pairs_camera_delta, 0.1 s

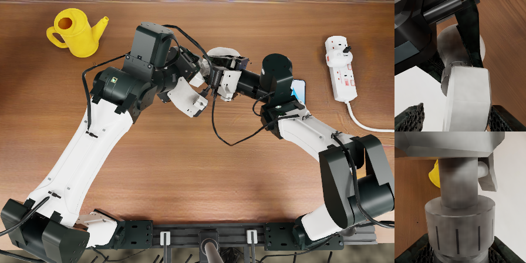R 22 -158 803, -87 -40 29, 26 -87 -42, 36. L -16 -134 730, 48 -26 84, -60 60 53, 48. Camera 929, 0 -30 -95

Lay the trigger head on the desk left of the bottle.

R: position x=+0 y=+0 z=+0 rotation rx=+0.0 ry=+0.0 rz=-0.1 grip=-36 | L: position x=+0 y=+1 z=+0 rotation rx=+0.1 ry=+0.0 rz=+0.0 grip=-45
